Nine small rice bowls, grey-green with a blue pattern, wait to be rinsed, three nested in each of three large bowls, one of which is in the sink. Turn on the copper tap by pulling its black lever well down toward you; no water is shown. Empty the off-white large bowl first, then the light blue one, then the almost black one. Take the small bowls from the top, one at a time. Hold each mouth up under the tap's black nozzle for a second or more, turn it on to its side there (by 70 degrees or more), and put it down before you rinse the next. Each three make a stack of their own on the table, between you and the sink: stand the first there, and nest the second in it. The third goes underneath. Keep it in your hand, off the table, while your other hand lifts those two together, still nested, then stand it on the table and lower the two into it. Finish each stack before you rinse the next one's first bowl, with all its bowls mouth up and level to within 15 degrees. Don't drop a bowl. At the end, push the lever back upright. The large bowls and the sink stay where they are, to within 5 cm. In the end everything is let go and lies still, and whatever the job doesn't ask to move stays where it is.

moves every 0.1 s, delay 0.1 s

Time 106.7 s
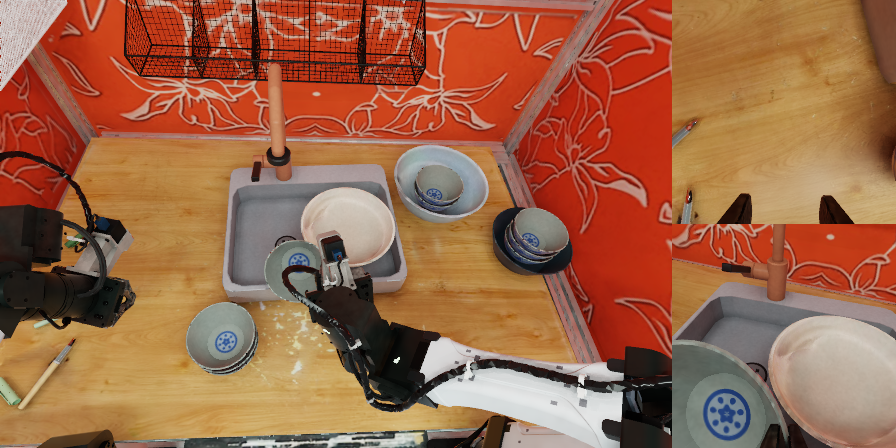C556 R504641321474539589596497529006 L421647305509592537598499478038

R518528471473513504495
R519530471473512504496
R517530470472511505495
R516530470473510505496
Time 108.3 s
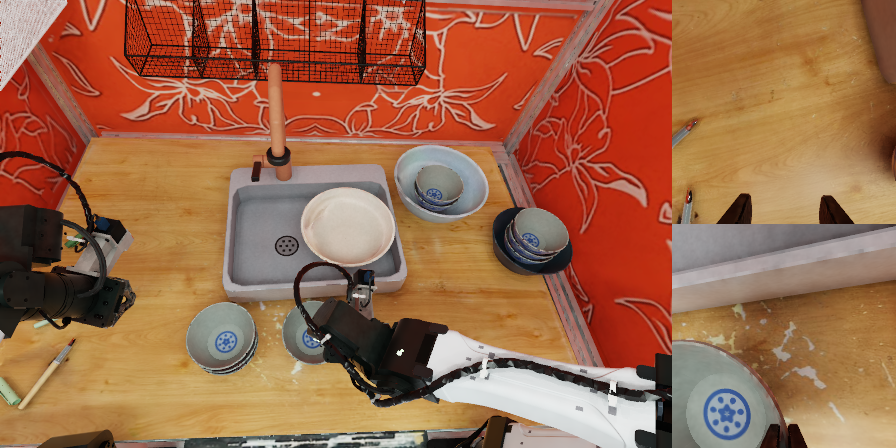C556 R513665300480586547597522501006 L421647305509592537598499478038

R506518500497503496496
R507519500498503496496
R507516500498502496496
R507513500498502496496
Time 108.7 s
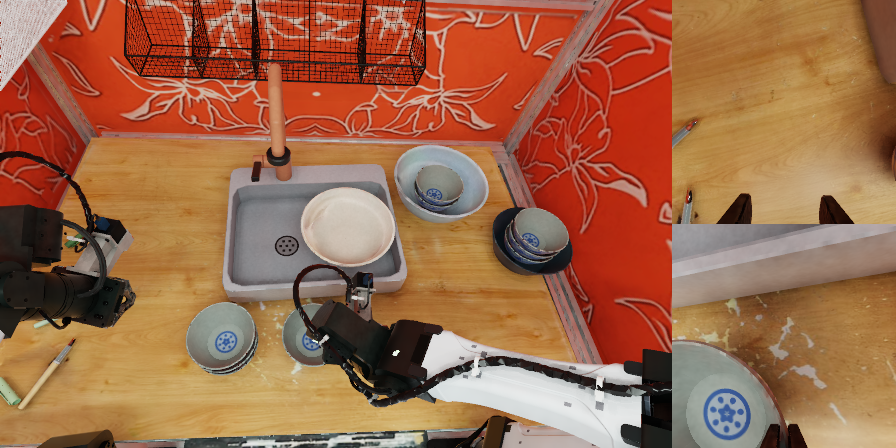C556 R513668300480586546597522501006 L421647305509592537598499478038

R507510501498502496496
R507510501498502496496
R507510501498502495496
R508510500498502495496
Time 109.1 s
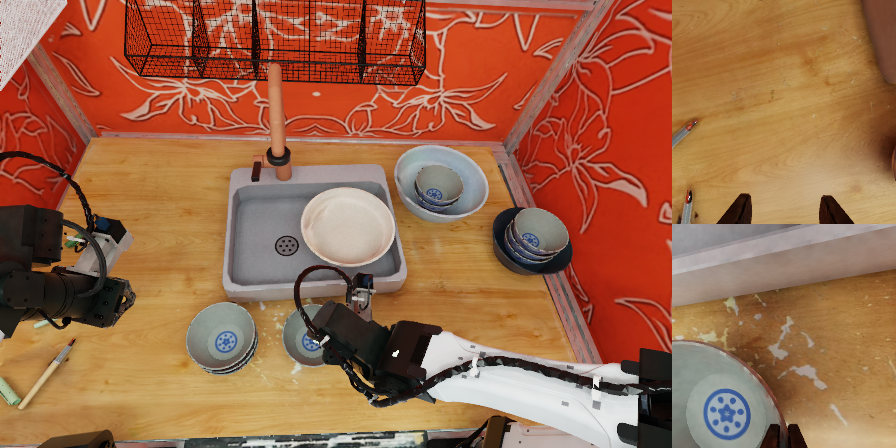C556 R513668300480586546597523500006 L421647305509592537598499478038

R507509500499502495496
R506505500499502497496
R505502500
R505501500
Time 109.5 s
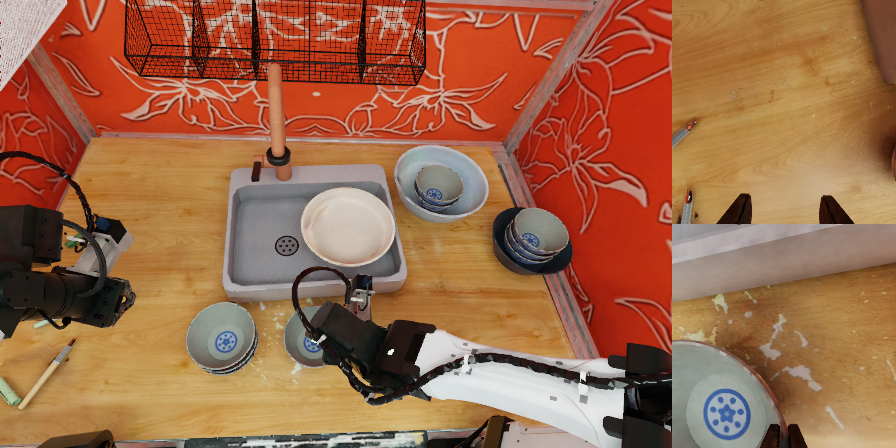C556 R514670300482588545598521499006 L421647305509592537598499478038

R504501500
R503500500
R503500500
R503500500
R502500500
R502501500
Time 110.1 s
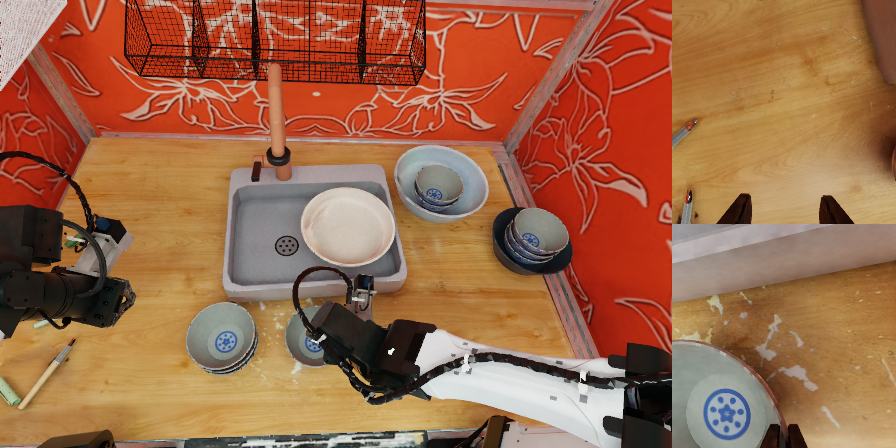C556 R514670300483588545598520498006 L421647305509592537598499478038

hold
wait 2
R501501500500499499522
R501500500500499499522
R501501499500499499517
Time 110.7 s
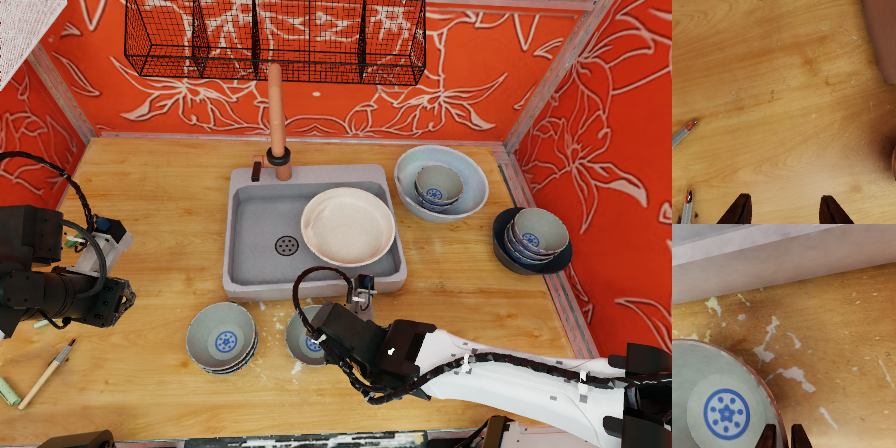C556 R515670300484588546598519498026 L421647305509592537598499478038

hold
hold
R498500500
R498500500
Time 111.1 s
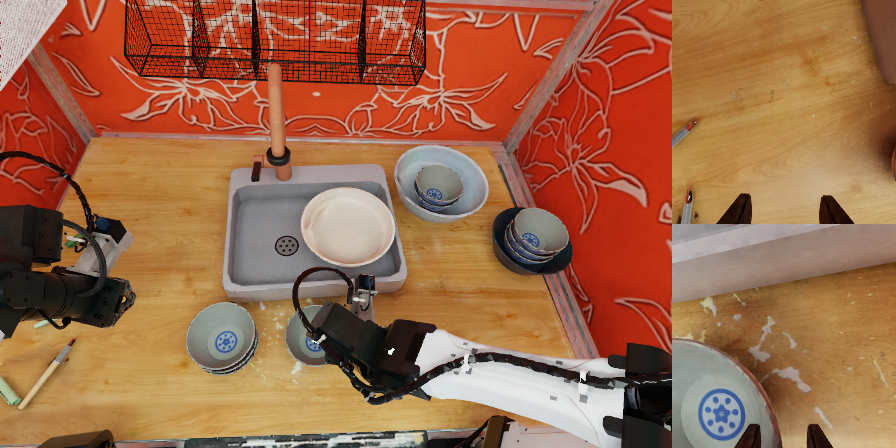C556 R515670300484588546598518498026 L421647305509592537598499478038

R498500500
R498500500
R498500500
hold
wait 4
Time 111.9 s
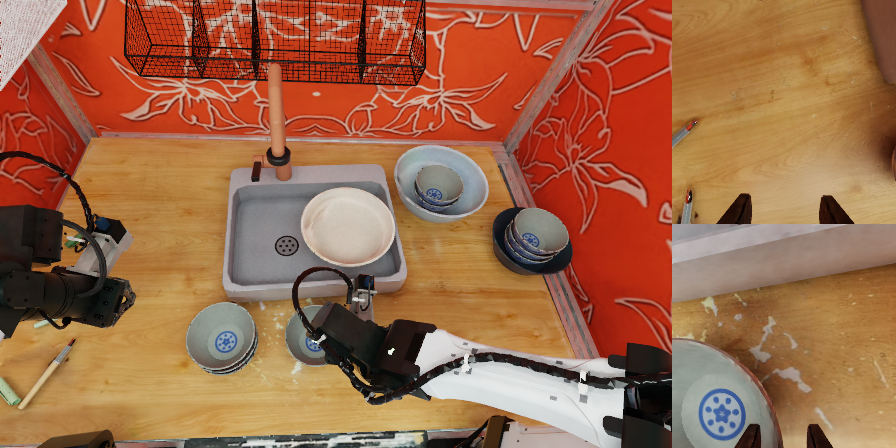C556 R515670300484588546598519499026 L421647305509592537598499478038

hold
hold
R500486495
R502472491
R510464499
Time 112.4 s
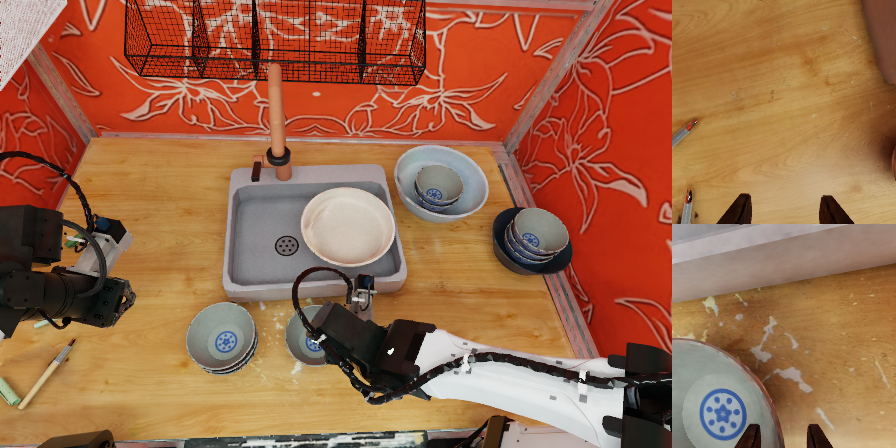C556 R515669300485588545598518498026 L421647305509592537598499478038

R518460509
R527470518
R533480524498500497500
R531486525498497497500
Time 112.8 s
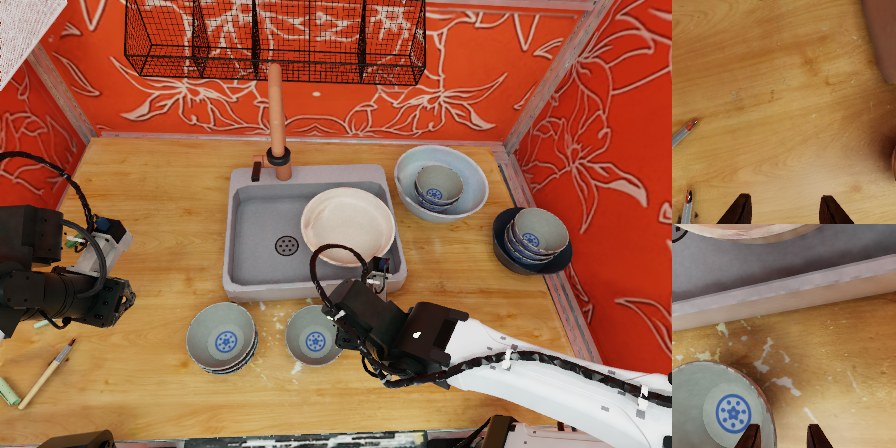C556 R522659306485587546598520495026 L421647305509592537598499478038

R528487526498496498500
R526486527499494499500
R524485529500494500500
R522485530500494500500
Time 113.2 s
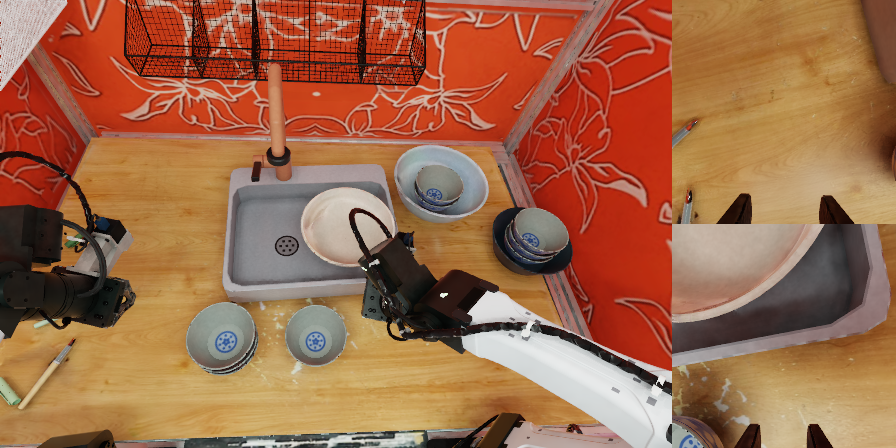C556 R532657317488589545598517493026 L421647305509592537598499478038

R521487530500494500500
R521489530499493500500
R521490529499493500500
R521488530499494500500
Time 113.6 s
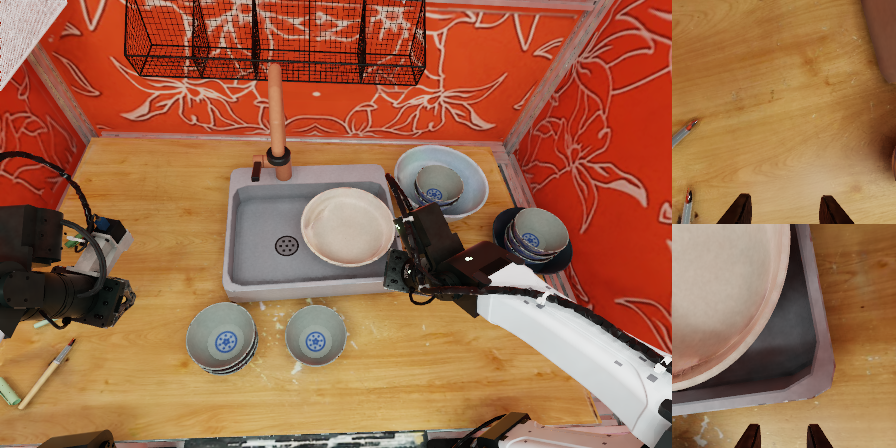C556 R541655328488589544598517493026 L421647305509592537598499478038

R521487530500494500500
R521487530499494500507
R522488530499495500507
R521488529499495500500
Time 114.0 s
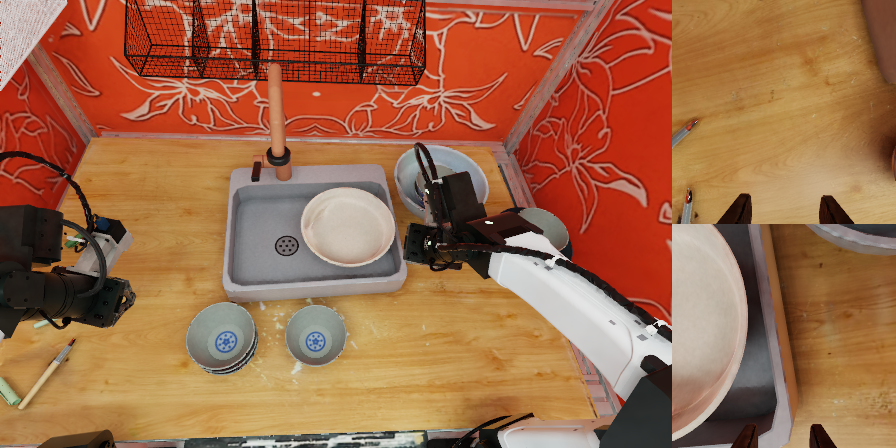C556 R550652340488589544598516493033 L421647305509592537598499478038

R522488528499495500500
R522488528498495500500
R522489529498495500500
R522490529498495500500
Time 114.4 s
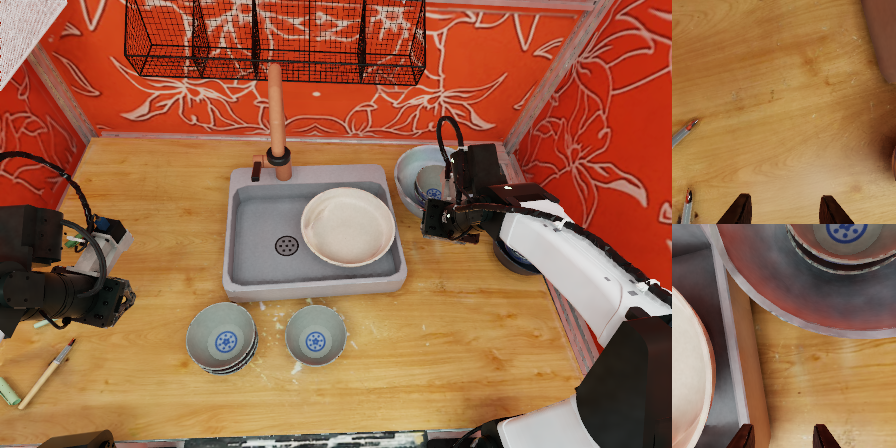C556 R559649352489589544599515494033 L421647305509592537598499478038

R522492528498496500500
R522492528498496501500
R522493528498496501500
R522494528498496501500
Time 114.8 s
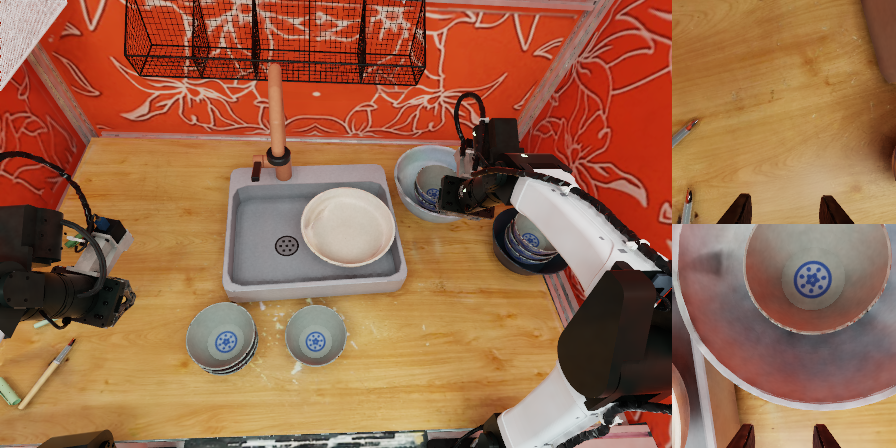C556 R568647364489589543599515494033 L421647305509592537598499478038

R521495528497496501500
R521496528497497501500
R520497527497497501500
R512498514497497501500
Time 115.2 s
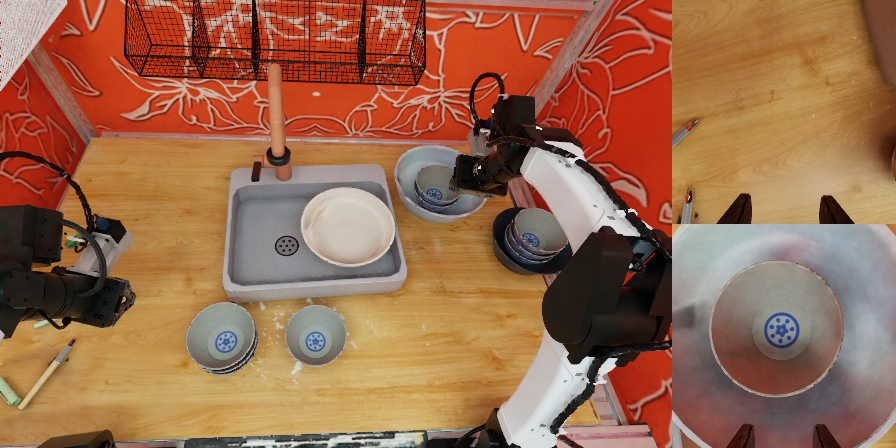C556 R576646376490590543599514495033 L421647305509592537598499478038

R510499511497497502500
R508499510497497502500
R509497515498497502500
R507499510497498502500
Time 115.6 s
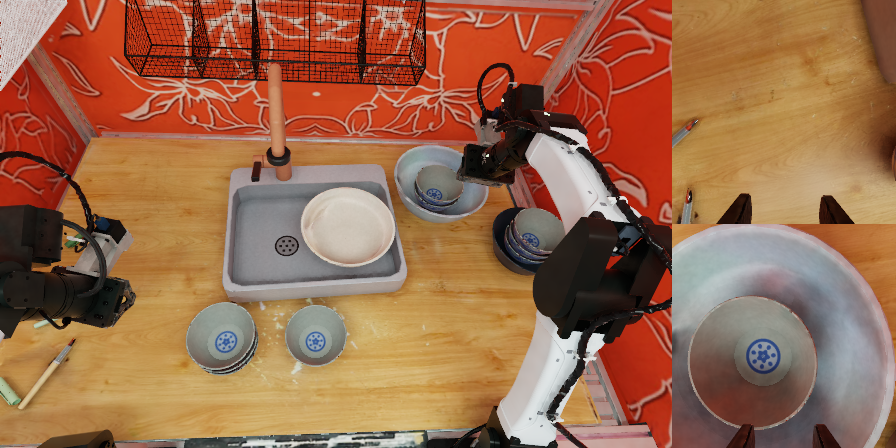C556 R581646382490590543599513496033 L421647305509592537598499478038

R505502505497498502500
R502502502497498502500
R502502503497498502500
R502501504498499502500
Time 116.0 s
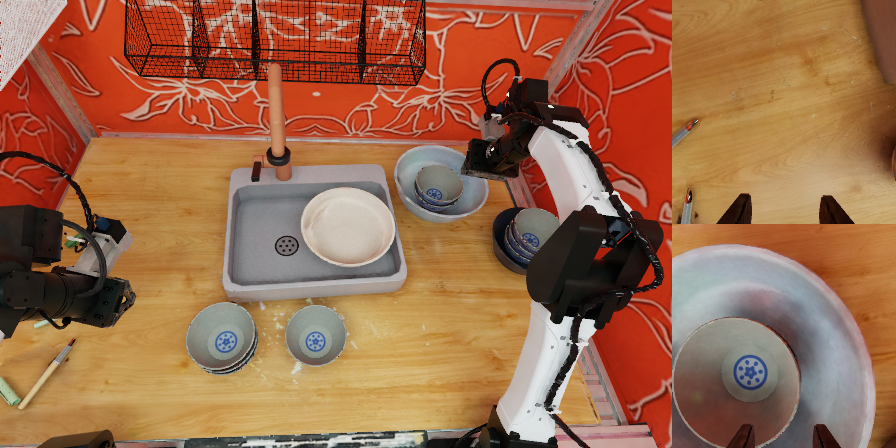C556 R583647385490591541599513496033 L421647305509592537598499478038

R502502504498499502500
R501502502498499502500
R501501503498499502500
R501501502498499502500
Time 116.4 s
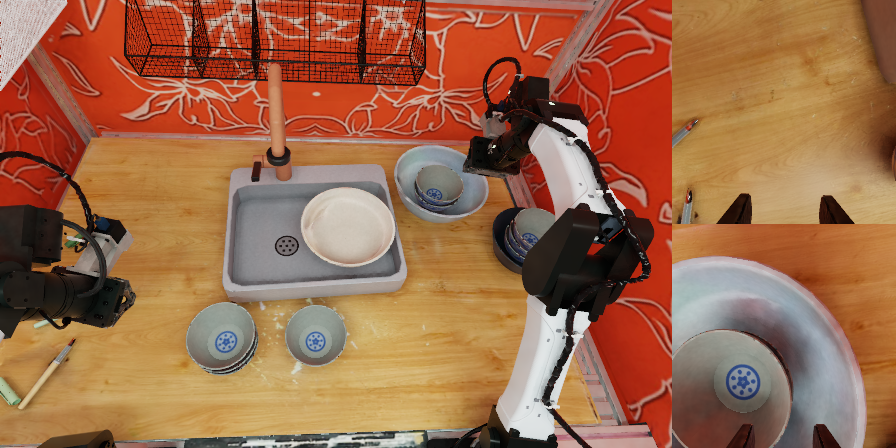C556 R585648388490591541599513496033 L421647305509592537598499478038

R499500500499499502500
R498500498498498502500
R496499497499498502500
R496499497499499503500
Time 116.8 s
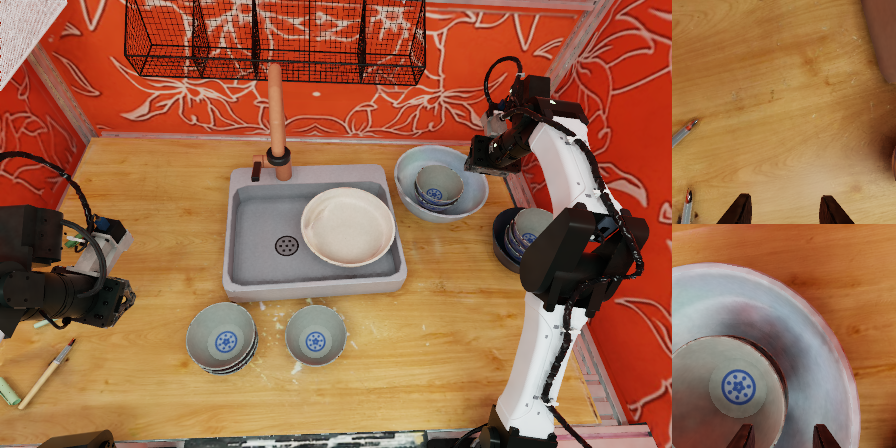C556 R586648388490591541599512496033 L421647305509592537598499478038

R496500497499499503500
R496500497
R497500497
R498500498
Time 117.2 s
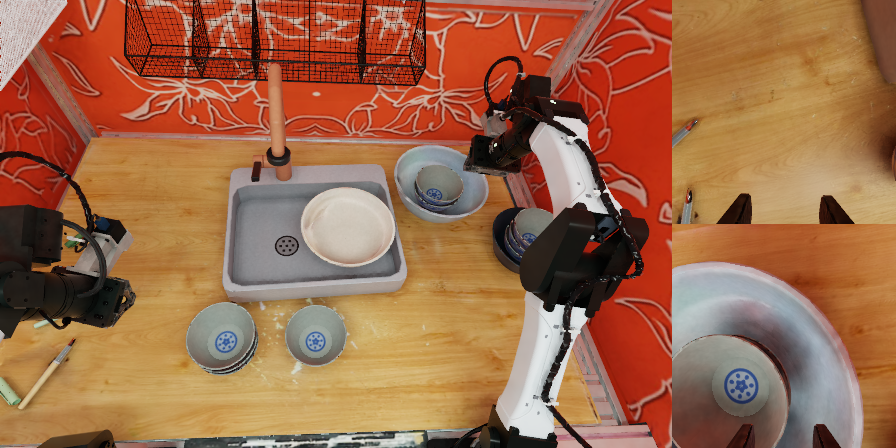C556 R585648388488591540599514497033 L421647305509592537598499478038

R499500498
hold
hold
hold
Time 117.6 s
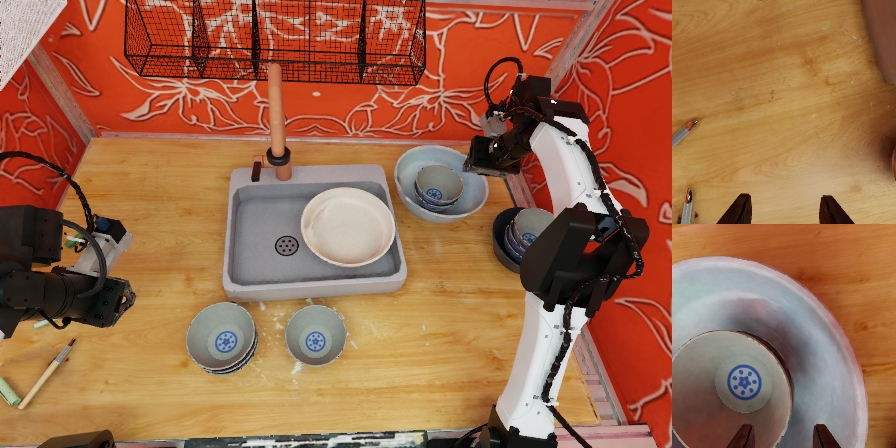C556 R585648388487591539599515497033 L421647305509592537598499478038

hold
R499509498498506501500
R499519495496512503500
R499518495496512502500
R500514498498512501500
R501506504502511500500
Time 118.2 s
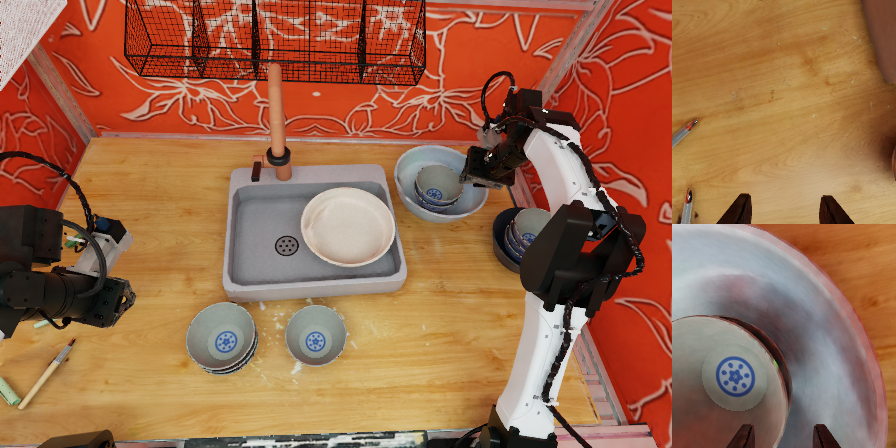C556 R585656385487593533598518488033 L421647305509592537598499478038

R500508505502511500500
R499503504502508499500
R499498506504506499500
R498498506504504498500
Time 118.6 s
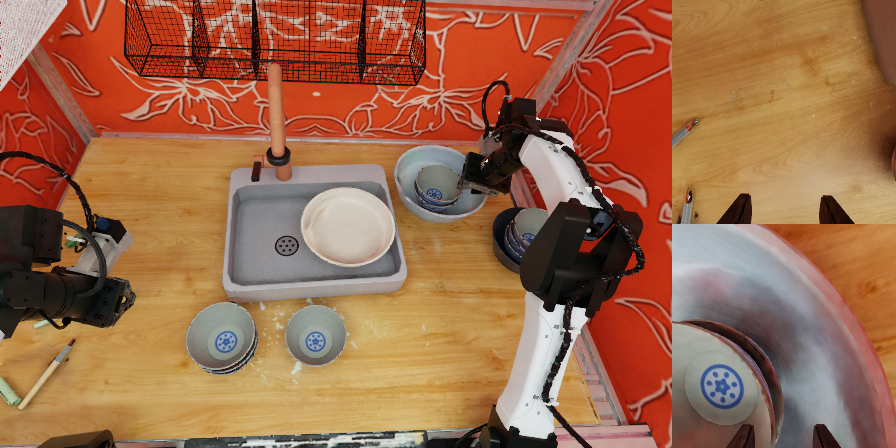C556 R585660385488594533596519480033 L421647305509592537598499478038

R497501505503503498500
R496499505504502498500
R496499506504501498500
R495500505504501498500
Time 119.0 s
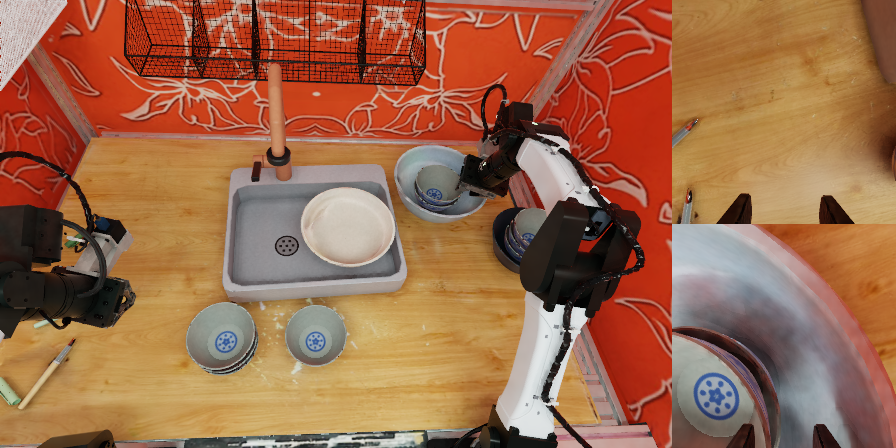C556 R585664385488594533596519479033 L421647305509592537598499478038

R497498504503501498500
R498497502503501498500
R499494502502502498500
R499494501502502498500
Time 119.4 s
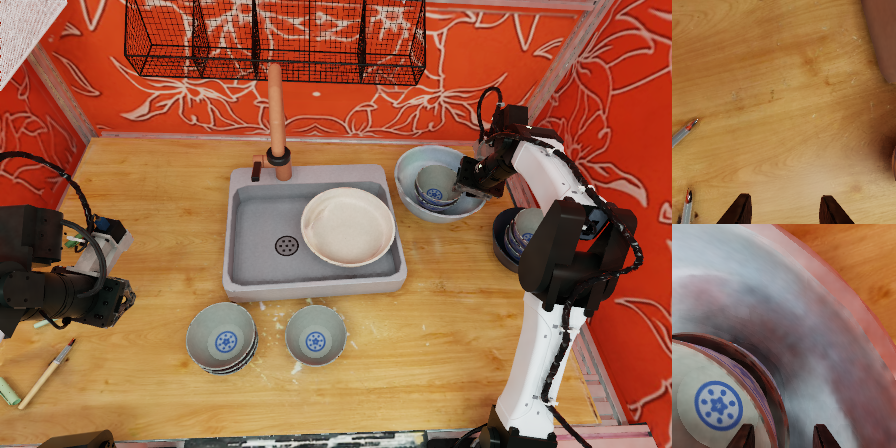C556 R584665386488593534596519480033 L421647305509592537598499478038

R500493500502502498500
R500493500502502498500
R500493500
R501492500
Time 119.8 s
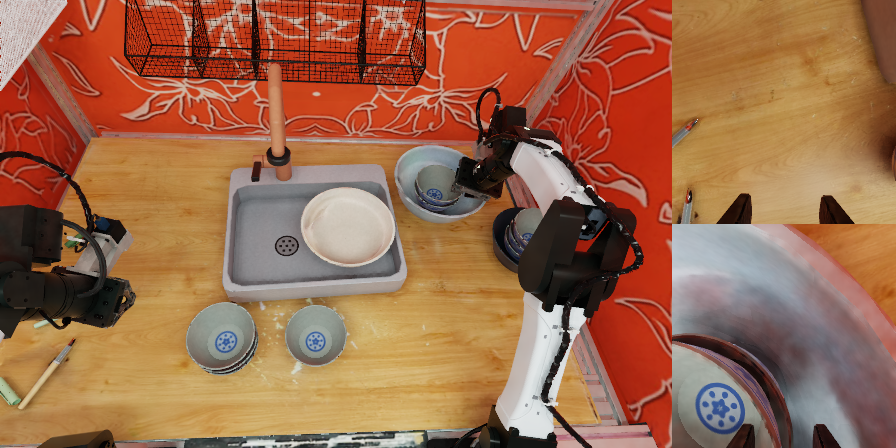C556 R584665386489593534596519479033 L421647305509592537598499478038

R501492501
R500493501
R499495501
R498497501
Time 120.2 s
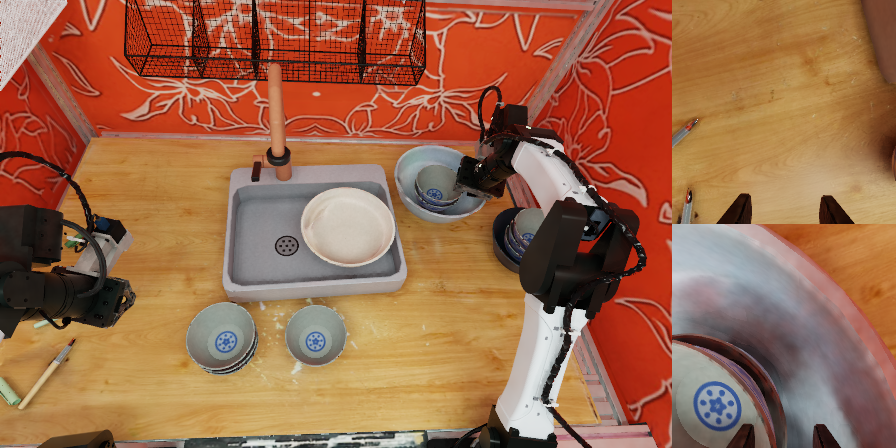C556 R585663386491593535596518478033 L421647305509592537598499478038

R498499501
R498500501
R498500501
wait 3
R500500501500499500468
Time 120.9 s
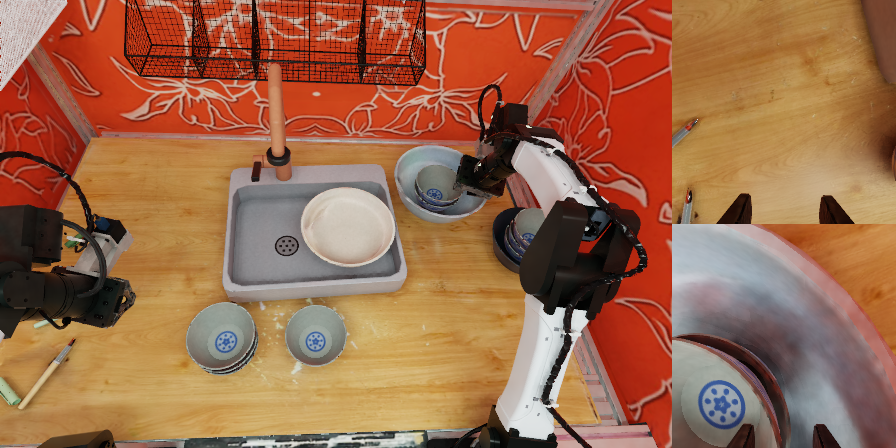C556 R584663386491593536596518478033 L421647305509592537598499478038

R500501500500499500468
R500500500500499500486
R501501500
hold
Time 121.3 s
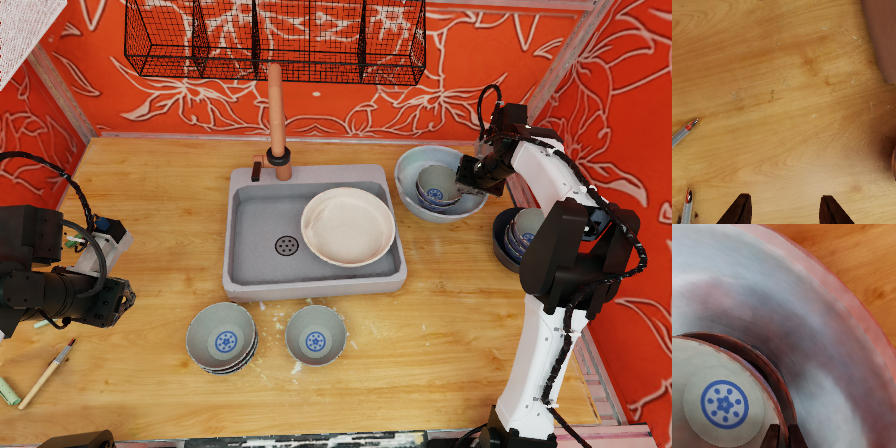C556 R584663386491593536596518478006 L421647305509592537598499478038

hold
R500491500
R501482500
R500468500
R499458500
R495455497500498500496
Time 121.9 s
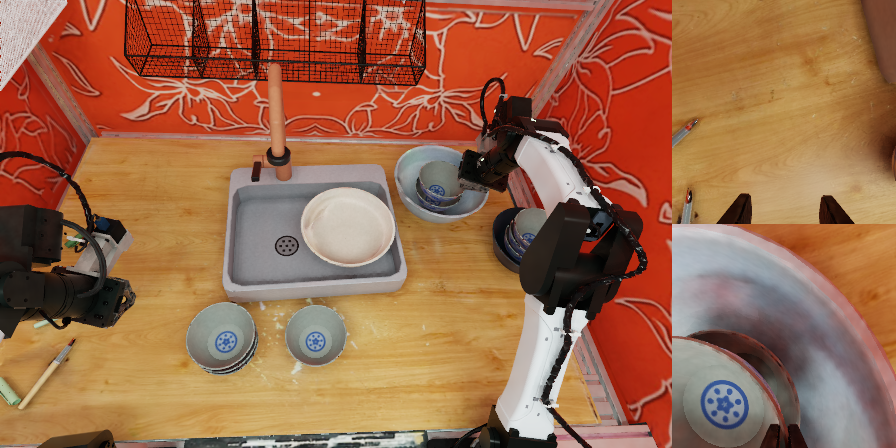C556 R584655386491592537596518479006 L421647305509592537598499478038

R489460491498496501496
R481468484497494501496
R473476480495493502496
R467479476496492503496
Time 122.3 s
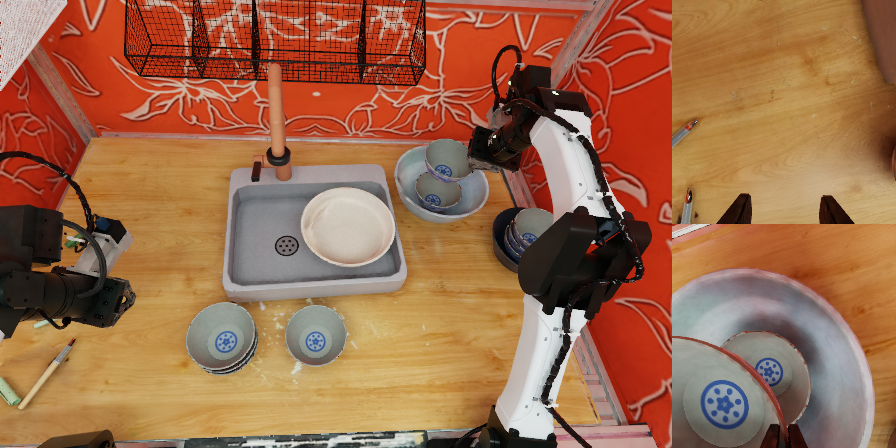C556 R581643384490592537597518482006 L421647305509592537598499478038

R464470477499492503496
R462465478502492503496
R461465477503492503496
R459474477502492503496
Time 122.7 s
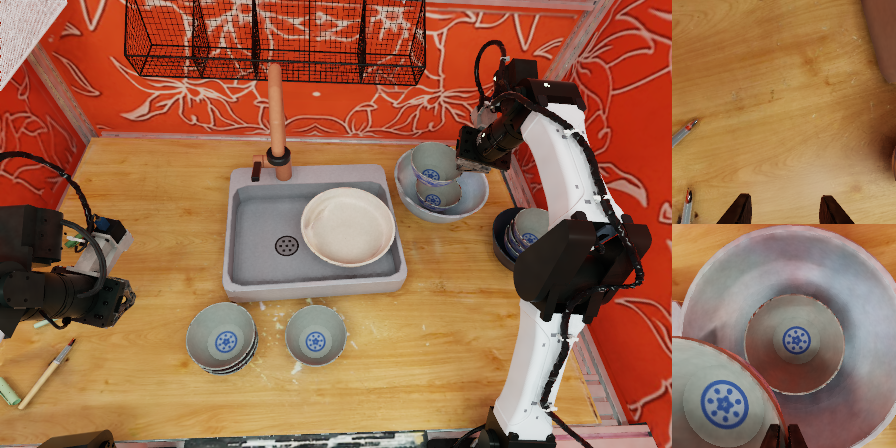C556 R570635378486592536598518490006 L421647305509592537598499478038

R457482478501493504496
R456488481501493504496
R456490484501494504496
R455491489503495504496
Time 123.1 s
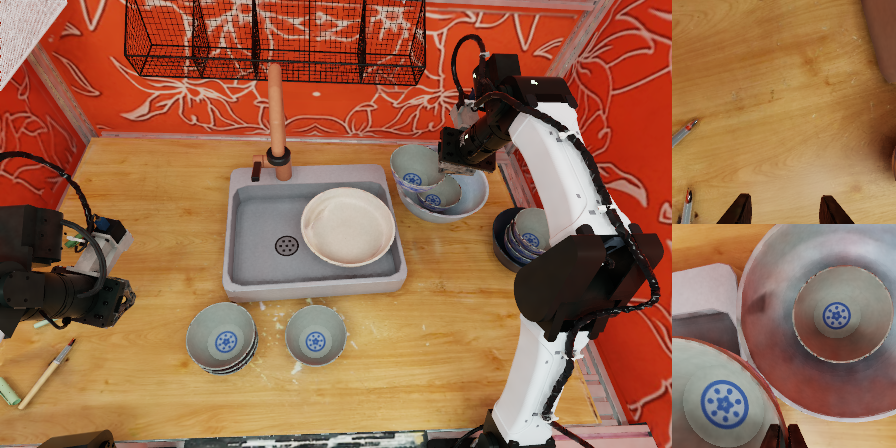C556 R557632370483593533598519499006 L421647305509592537598499478038

R455491492504495505496
R455493494504496505496
R455494496504496505496
R455495497505496505496
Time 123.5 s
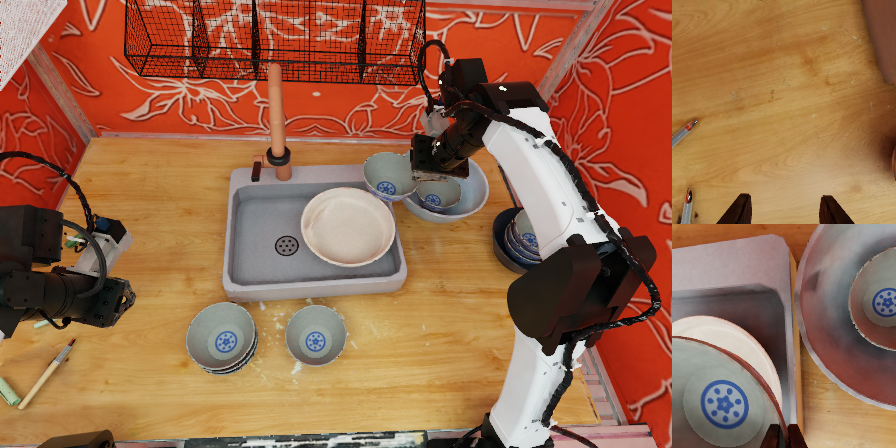C556 R543632365478593531598521507006 L421647305509592537598499478038

R455496497504496504496
R455494496505496504496
R455493497505496504496
R456494497505497504496
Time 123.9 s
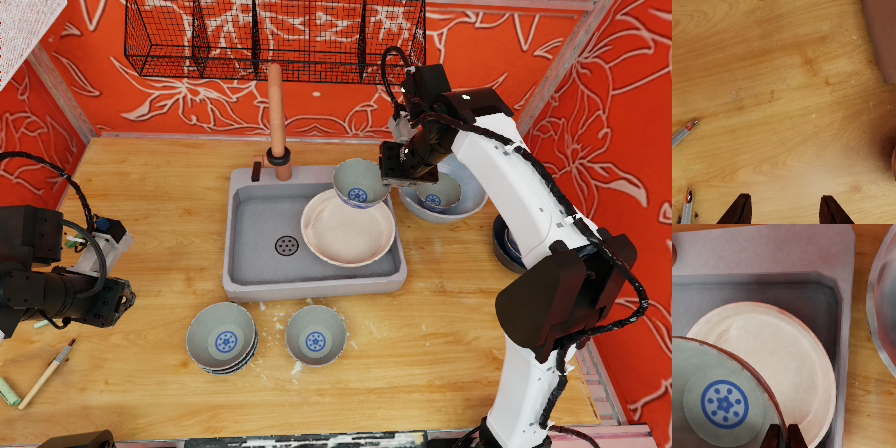C556 R528633362474592530596523515006 L421647305509592537598499478038

R457495497504497504496
R457497498504497503496
R457499498504497503496
R470499503503499503496
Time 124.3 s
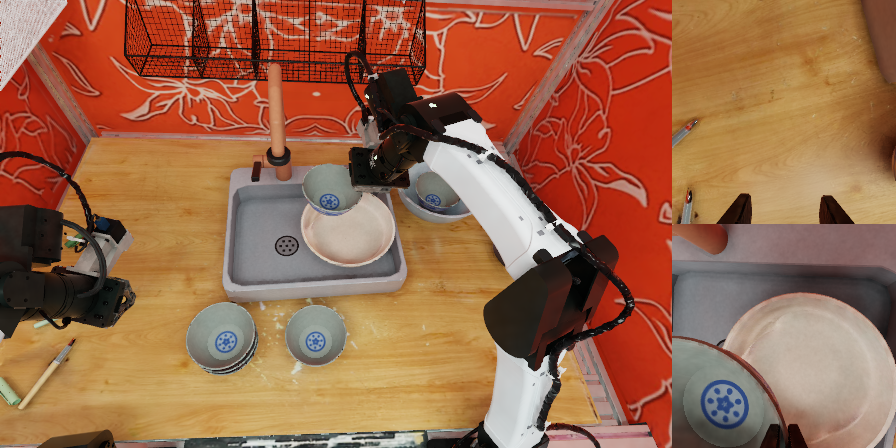C556 R515633357470591530595524521006 L421647305509592537598499478038

R472501506503499503496
R475503508503500503496
R473506508503499502496
R475507507502499502496
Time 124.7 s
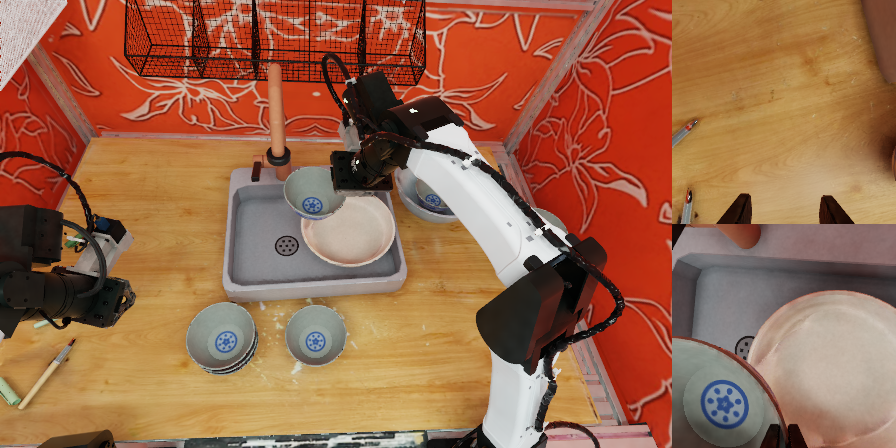C556 R508632355468590530594525525006 L421647305509592537598499478038

R478509508
R484510511502501502496
R487510512503501502496
R487512511502501502496
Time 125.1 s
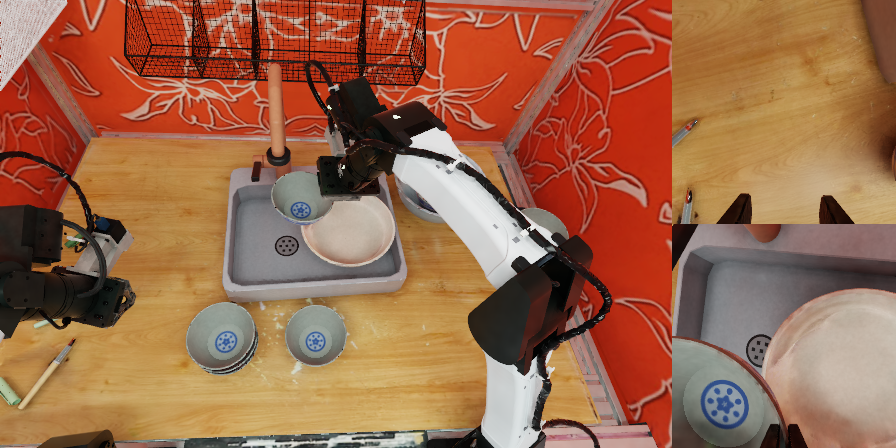C556 R504633354467590530593525527006 L421647305509592537598499478038

R487515509
R487517507
R487519507
R489518507
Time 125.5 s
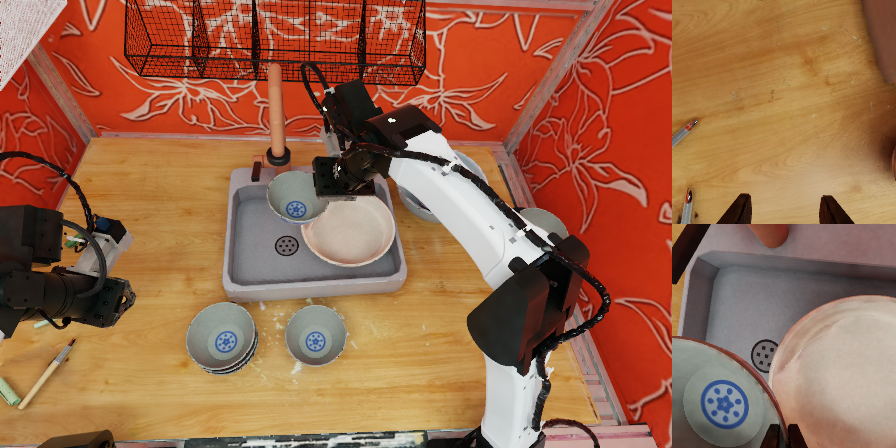C556 R502635354466589530593526527006 L421647305509592537598499478038

R491515508
R493513508
R494512509
R494512508
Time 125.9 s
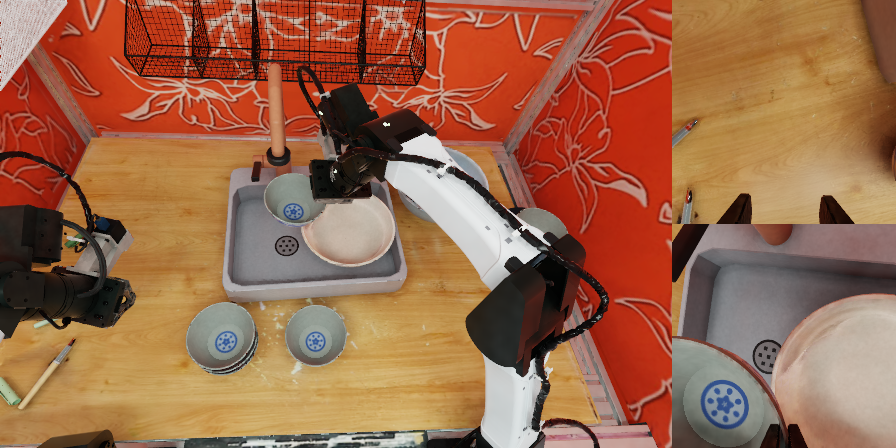C556 R501635354466589531593526527006 L421647305509592537598499478038

R494512508
R495511506
R497507504
R499501502
